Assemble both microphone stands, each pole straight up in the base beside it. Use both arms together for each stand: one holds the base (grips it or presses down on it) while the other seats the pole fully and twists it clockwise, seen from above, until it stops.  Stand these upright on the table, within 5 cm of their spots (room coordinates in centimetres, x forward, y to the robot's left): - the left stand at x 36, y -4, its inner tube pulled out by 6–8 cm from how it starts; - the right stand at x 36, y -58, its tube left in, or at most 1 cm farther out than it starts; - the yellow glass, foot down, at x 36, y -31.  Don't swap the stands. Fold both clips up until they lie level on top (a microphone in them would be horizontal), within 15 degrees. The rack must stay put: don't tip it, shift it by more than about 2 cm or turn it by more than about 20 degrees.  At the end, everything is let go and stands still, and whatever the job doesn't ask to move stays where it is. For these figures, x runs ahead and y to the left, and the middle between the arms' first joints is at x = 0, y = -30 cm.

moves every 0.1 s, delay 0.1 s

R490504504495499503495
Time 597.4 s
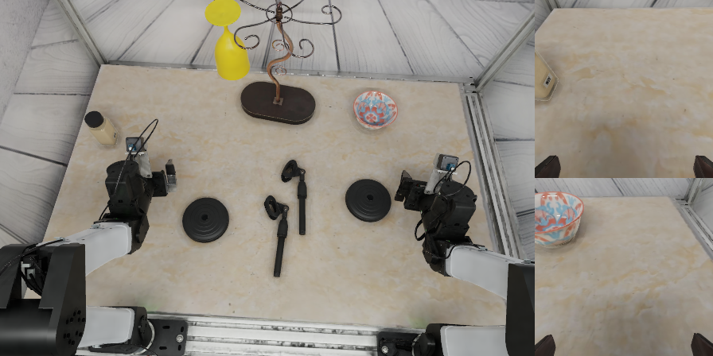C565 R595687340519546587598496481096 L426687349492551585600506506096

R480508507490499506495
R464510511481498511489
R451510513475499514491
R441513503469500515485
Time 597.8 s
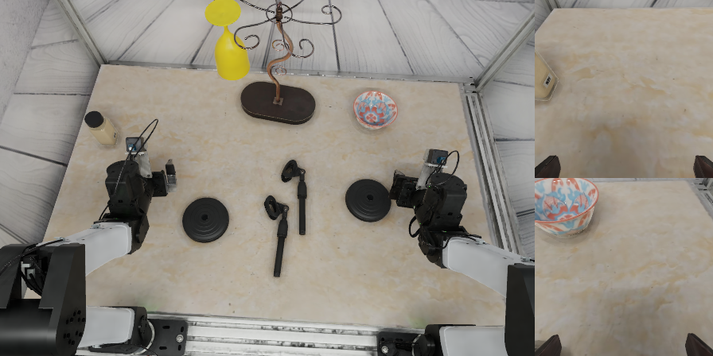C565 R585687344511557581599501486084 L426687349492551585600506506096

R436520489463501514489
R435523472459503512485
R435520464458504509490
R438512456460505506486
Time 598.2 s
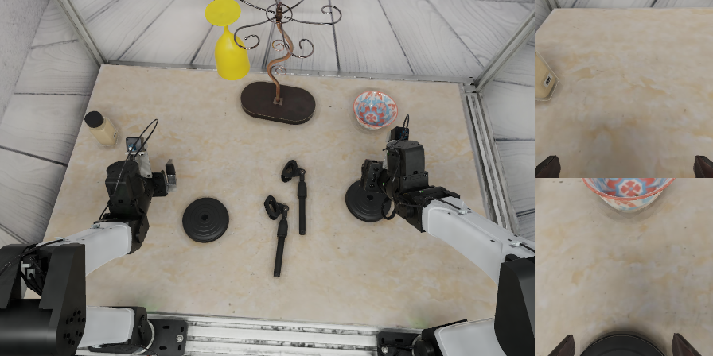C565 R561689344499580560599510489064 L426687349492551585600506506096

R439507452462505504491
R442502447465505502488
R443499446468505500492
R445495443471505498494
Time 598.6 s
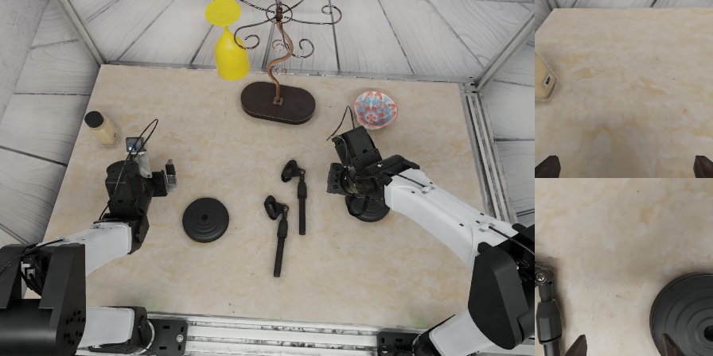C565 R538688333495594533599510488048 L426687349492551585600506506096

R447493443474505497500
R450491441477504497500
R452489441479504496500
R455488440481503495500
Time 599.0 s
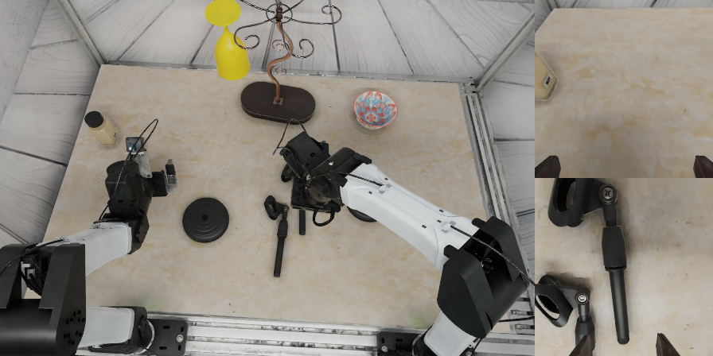C565 R518685318495599514599507487046 L426687349492551585600506506096

R456487441483503495500
R472502453487503495500
R488516465489504495500
R502518480492505495500
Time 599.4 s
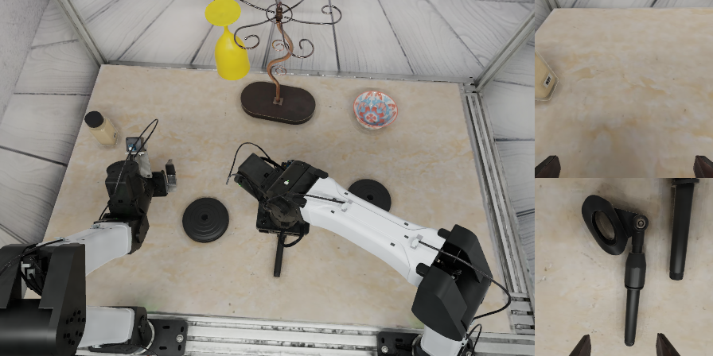C565 R504683304495600504599506489046 L426687349492551585600506506096

R507514489494504495500
R506508493496503496500
R505505495497502497500
R505505495497502496500
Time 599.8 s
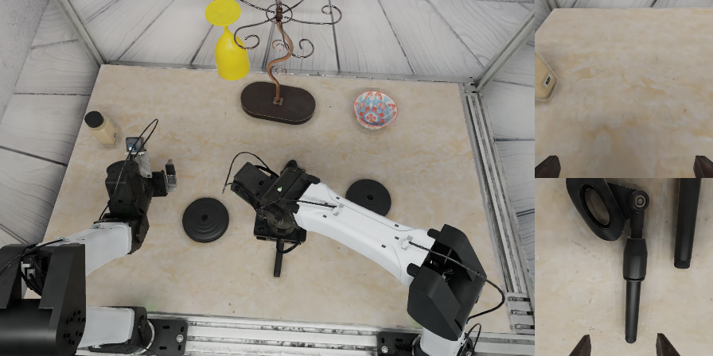C565 R504685302497600502599504486046 L426687349492551585600506506096

R506505495497501496500
R506504495497501496500
R506504496498501496500
R506504495498501496500
R506504496498501496500
R507504496497501496500
R507504496497501496500
R506504495497501496500
R506504495498501496500
R506504495497501496500
R507504496497501496500
R507504496498501496500
R506504495498501496500
R506504495497501496500
R507504495497501496500
R507504495497501496500
R507504495497501496500
R507504495497501496500
R506504495497501496500
R506504495498501496500
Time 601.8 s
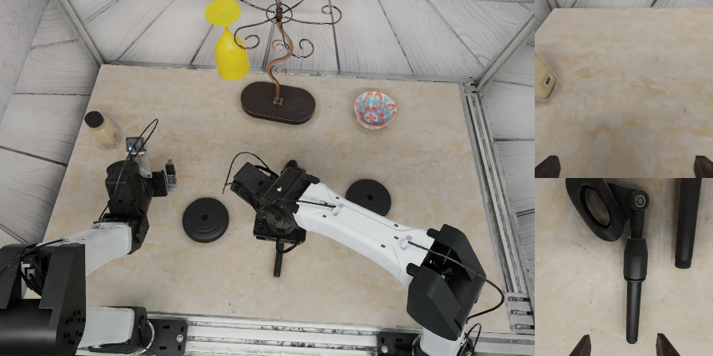C565 R505686302497600501599503485046 L426687349492552585600506506096

R505503496498501497500
R504501497
R504501497
R505512497
R506523496
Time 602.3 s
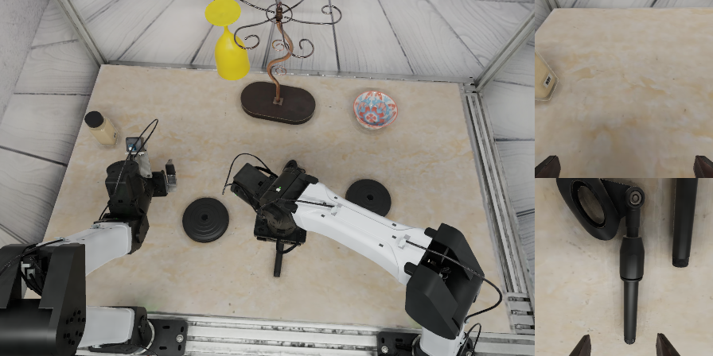C565 R505687302498600500599502485046 L426687349492552585600506506096

R507536496499501498493
R504541498500501499493
R500536501501501501494
R497530503
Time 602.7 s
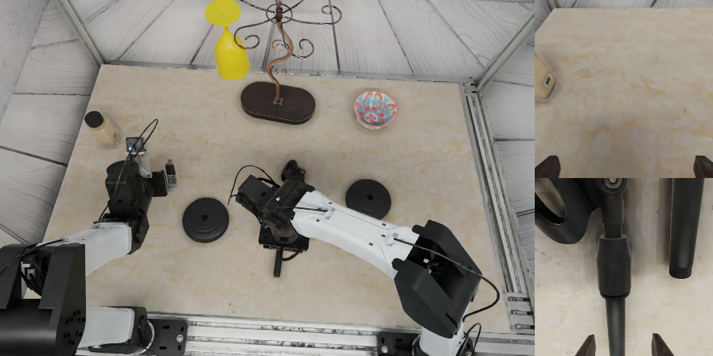C565 R508699299502600497599498484039 L426687349492552585600506506096

R495522505502501502500
R495519504
R497513503
R499508501
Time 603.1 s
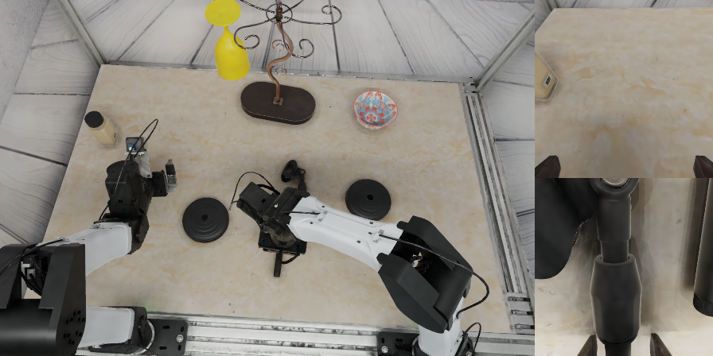C565 R507704300500600499599500484038 L426687349492552585600506506096

R499503501501500500462
R500502501501500500462
R500502500500500500484
R500502500500500500485
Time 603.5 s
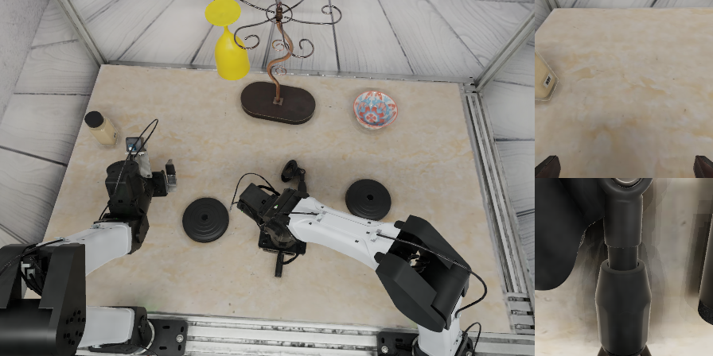C565 R507705300500600499599500484016 L426687349492552585600506506096

R500502500500500500485
R500502500
R500502500
R500502500
R500502500
R500488500
R500474500
R493462516507498506490 L512493504502504499494
R486451532513496512490 L525486508505508498494
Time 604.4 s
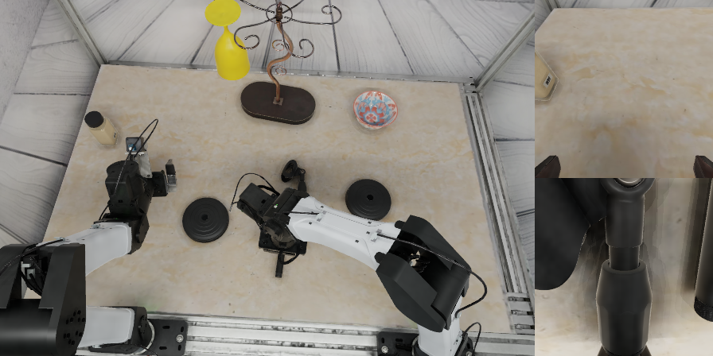C565 R507703300501600498599499484016 L426687349492552585600506506094

R479450549522494519490 L542473511509513497486
R475451562528492523490 L556459514514518495489
R472453568533491525490 L562445513518520493485
R473456569535489524490 L562436510521520492490
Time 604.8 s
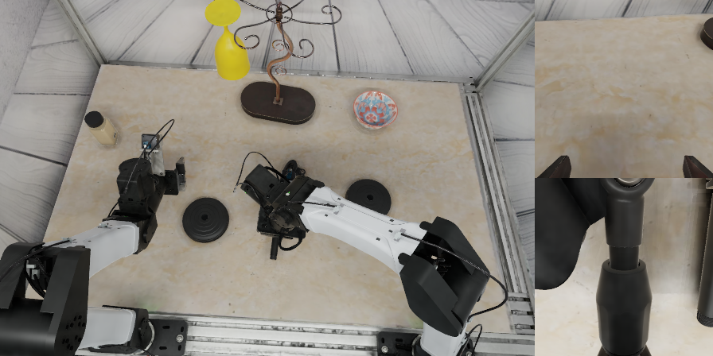C565 R502694313482597515598520490016 L441682351507546588599504490076

R474456566537489523490 L561430503522520490486
R474450567539489523490 L560429498522520490490
R474443565542488523490 L558429491521520489486
R474435564544488524490 L557428486521521489491
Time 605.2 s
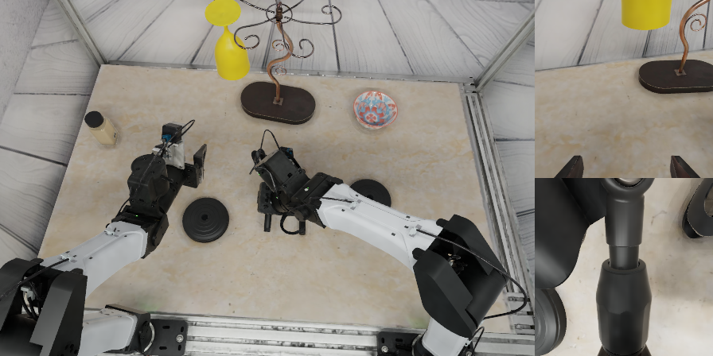C565 R498690329463586536593537506016 L459665351529528592595501470057

R477430560545488523490 L555428479521521488494
R479426556547488522490 L553428474520522488500
R483422550549489521490 L551431471519521488500
R487419545550489520490 L550433470518521488500
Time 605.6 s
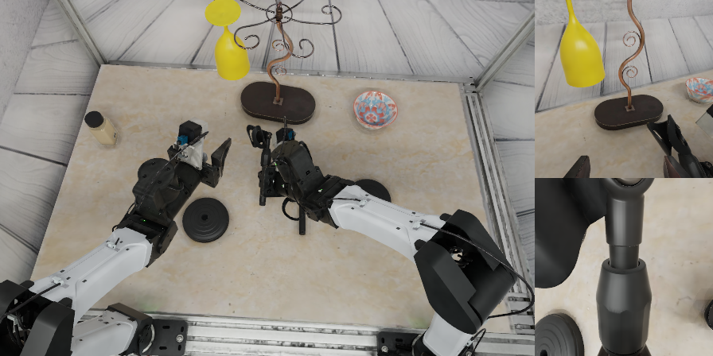C565 R495683343447564556584546527016 L476648345550510586587499450052

R493419538551491518490 L543448488514515491500
R498419534551493516490 L536462506510510493500
R501426526547495514490 L522476512506504495500
R502434519542496511490 L513487507503502497500
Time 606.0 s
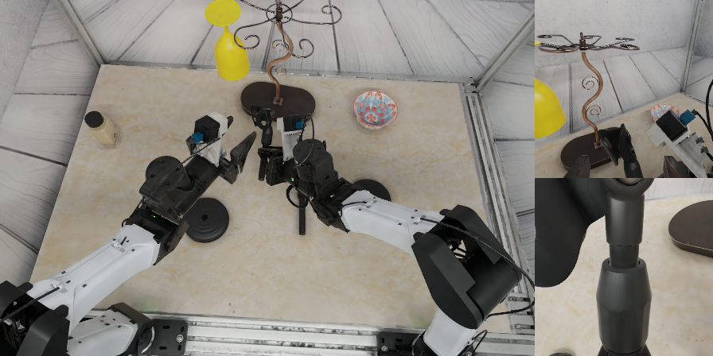C565 R495671352437533570576543549016 L488637345560498580580500440052

R500448512531497509490 L506489499503502497500
R498457506522497507490 L503488499503501497500
R497463503516498506490 L503488499503501497500
R498470502513498505490 L503488499503501497500
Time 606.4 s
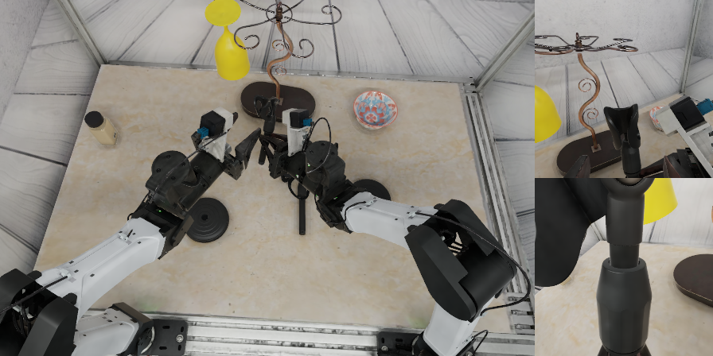C565 R496664355434518573573537557016 L488638345561499580580500439052

R499474502511499504490 L503488499503501497500
R499475502510499504490 L503488499503501497500
R499477502509499504490 L503488499503501497500
R499477502509499504490 L503488499503501497500
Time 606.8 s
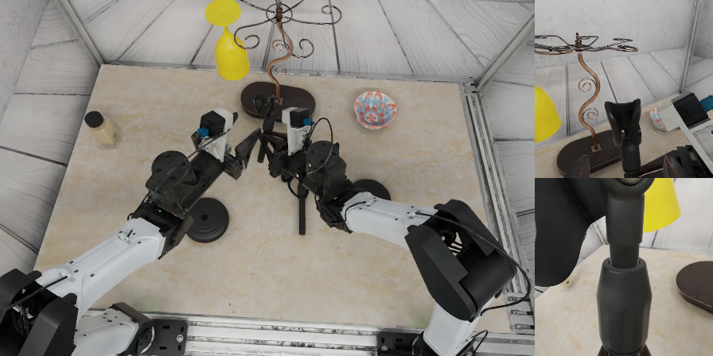C565 R495663355434516573573537558016 L488637345561498580580500439052

R500477502509500504490 L503489499503501498500
R500477502509500504490 L502491499
R500477502509500504490 L501495500
R500478502509500504490 L501498500
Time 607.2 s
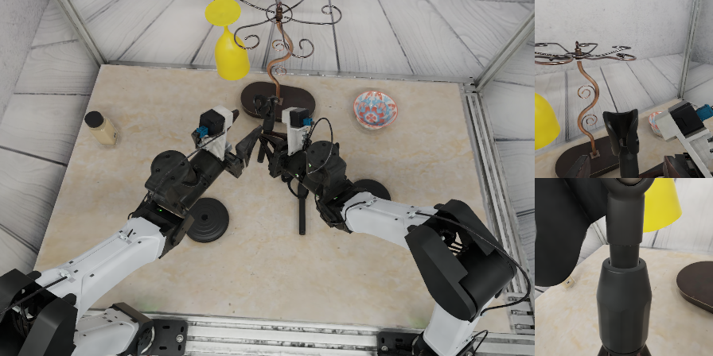C565 R495663355433516573573537558016 L489635345561496579579500439052

R500478502509500504490 L501498500
R500477502509500504490 L501498500
R500478502509500504490
R500478502509500504490
R499478502509500504490
R499478502509499503490
R499478502509499503490
R500478502509500503490
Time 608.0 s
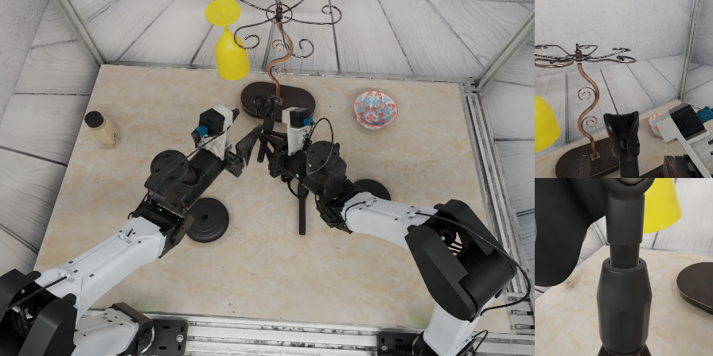C565 R495663355433516573573536559016 L489634345561495579579500439052

R500478502508500504490
R500479502508500504490
R500479502508500504490
R500479502508500504490
R500478502508500504490
R500479502508500504490 L506507508498500499500
R500480502508500504490 L513513515496500498500
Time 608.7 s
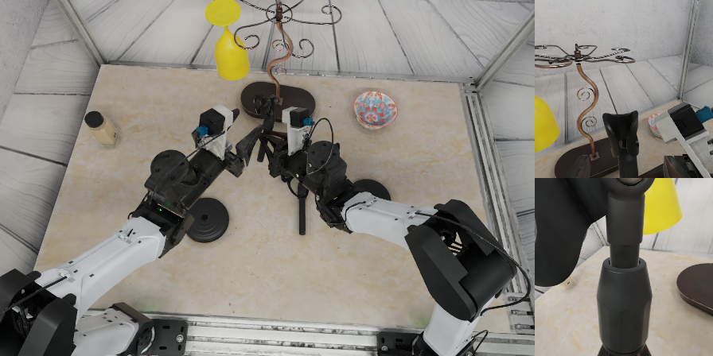C565 R495662355433515573572536559016 L490634345561495579579500439052

R500481502507500503490 L518519521494500497500
R500482502507500503490 L518520523493500496500
R500483502507500503490 L510511516495499496500
R500483502507500503490 L503502508498498497500
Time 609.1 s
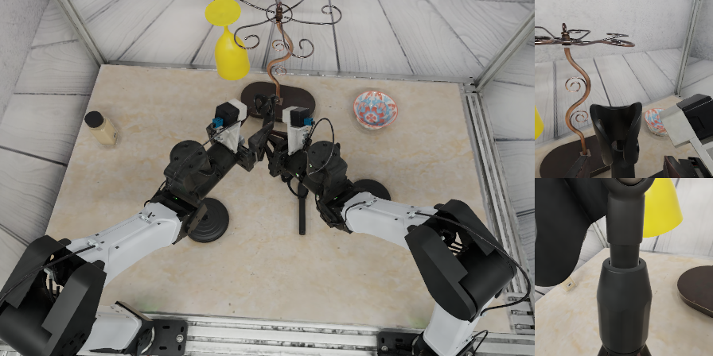C565 R495662355433514573572536559016 L496642352563500578578495437052

R500483502507500503490 L498496502500498497500
R500483502506500503490 L497496501
R500484502506500503490 L497497502
R500485501506500502490 L497498502
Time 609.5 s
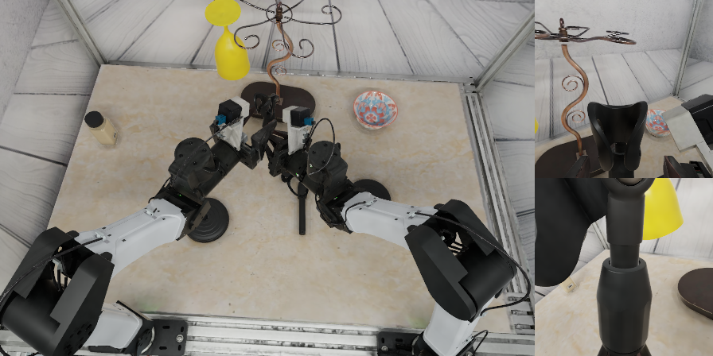C565 R495661355433513573572536559016 L496641352563499578577494437052

R500486501505500502490 L497499502
R500487501505500502490 L496499502
R500487501505500502490 L496499502
R500487501505500502490 L497500502
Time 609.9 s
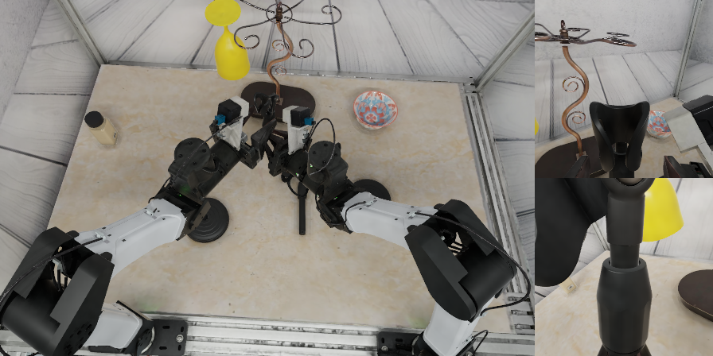C565 R495661355433512573572535560016 L496641352563499578578493437052

R500488501504500502490 L497500502
R500488501504500502490 L497500502
R500488501504500502490 L497500501
R500488501504500502490 L497500501
R500488501504500502490 L498500501
R500489501504500502490 L498500501
R500490501503500501490 L498501501
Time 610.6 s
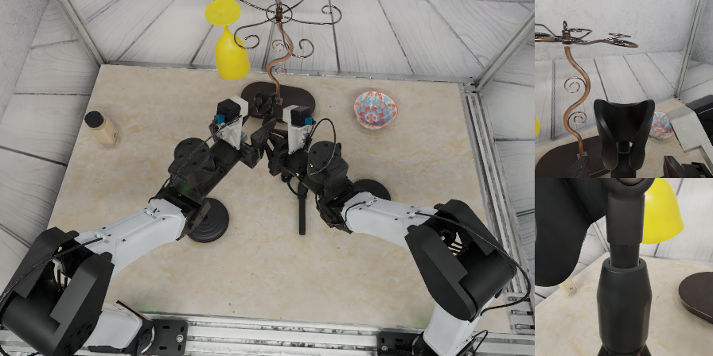C565 R495660355433511573572535560016 L496641353562498578578493438052

R500492501 L498500501
R501494501 L498500501
R501494501 L498501501
R500494501 L498500501
R500494500 L498501501
R500494500
R500494500
R500494500 L498501501
R499494500 L498501501
R499494500
R500497500 L503494503502500502500
R500500499500500500490 L508487505506500503500
L512486510506500503500
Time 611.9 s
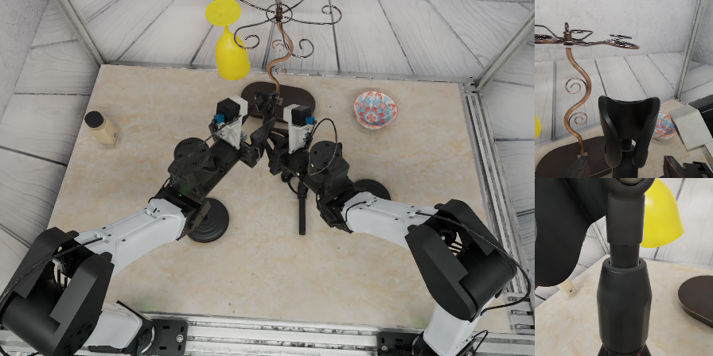C565 R495659356433510574572534561016 L496639353562497579578493438052

L515494512504500504500
L511503509501500504500
L506507505499500504500
L502507501499500503460
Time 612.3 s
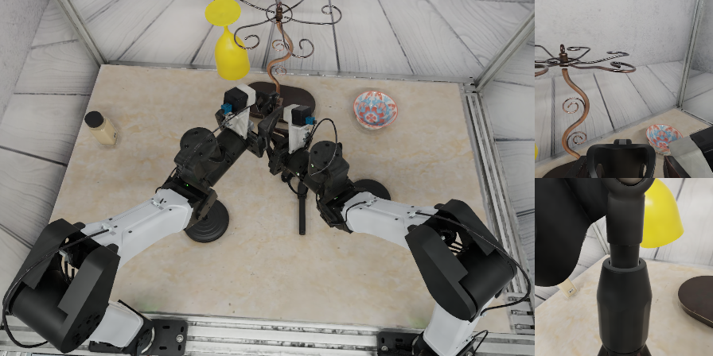C565 R495659356433510574572534561016 L499635356562493578578497438052

L502506501499500503460
L502506500499500503467
L503507500499501503470
L503507499499501503470
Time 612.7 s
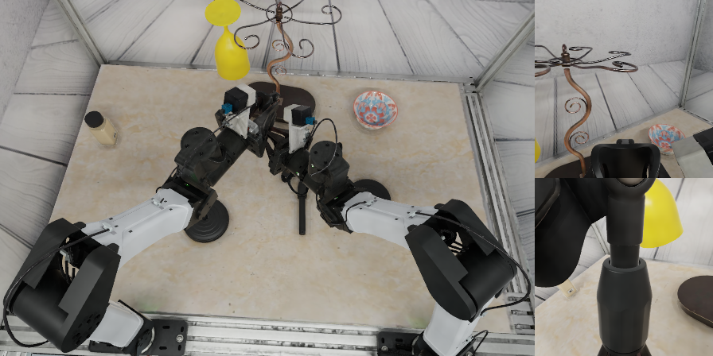C565 R496659356433510574572534560016 L499635357561493579579497439030

L503507499499501503470
L503506500499501503490
L503507500499501503490
L503507500499501503490
L503506500499501503490
R500500500505500496490 L500504496495501506490
R500499500509500492490 L496501492492501509490
R500498500516499487490 L492499488487501512490
R500497502520499483490 L488497485485501515490
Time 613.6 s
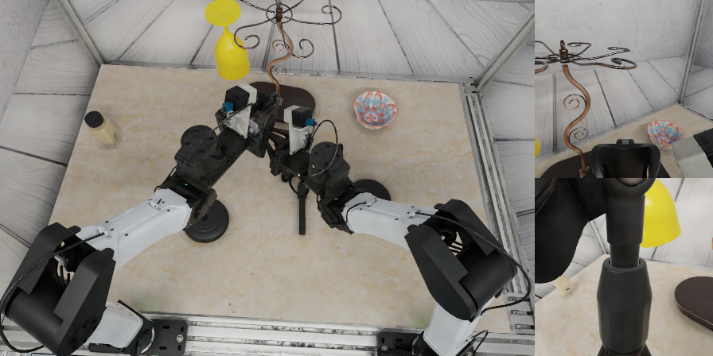C565 R496659355434509574573527562016 L499634355561500579579497439030

R500499502523500481490 L486499482483502517490
R499502502525500478490 L485503481481502518490
R499506501526500476490 L484510479478502519490
R498510501526500475490 L482514478476502520490
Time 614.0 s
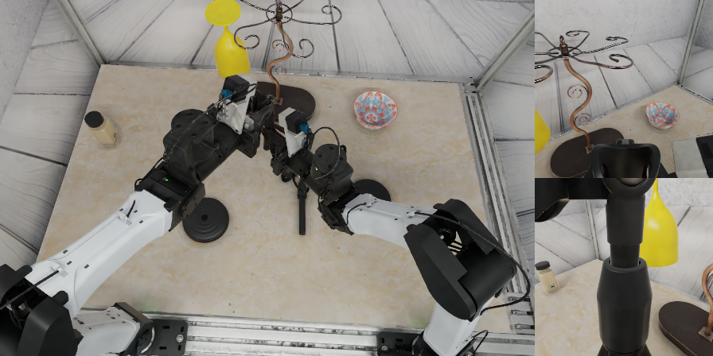C565 R497656356435502576576499565016 L496629351561519577579499438030

R497511500527499474490 L481518477476502520490
R495509499528498473490 L479520475476502521490
R495509499528498473490 L479522475477502520490
R494508498527497474490 L479523475477502521490
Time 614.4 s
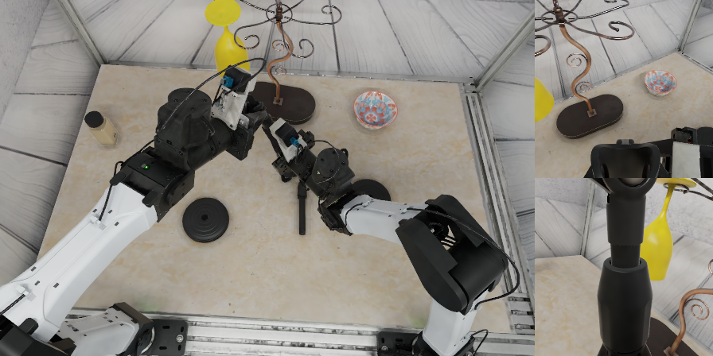C565 R498656357435497576573470561016 L492630347557540572579497439030

R493510497525497475490 L481526476478502520490
R494512498524498476490 L483529478479502520490
R494514498521498477490 L485532481480502518490
R494515498519498479490 L486531482481502517490
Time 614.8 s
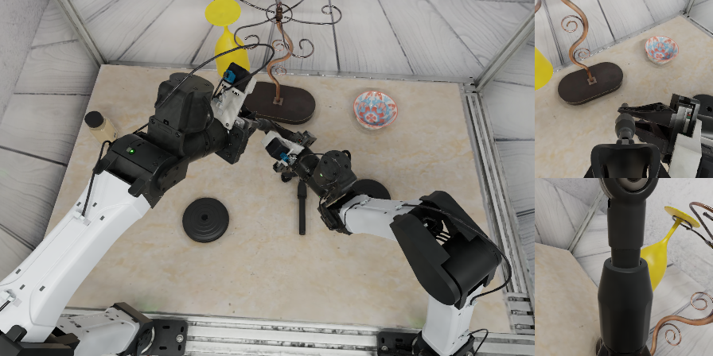C565 R497655356433489573562438548016 L488633341549562561579497439030

R495514499512499484490 L488525486486502513490
R496515500506499490490 L490518488491502510490
R497514501502500494490 L492514491494502507514
R497513502500500496490 L493512493495501505506
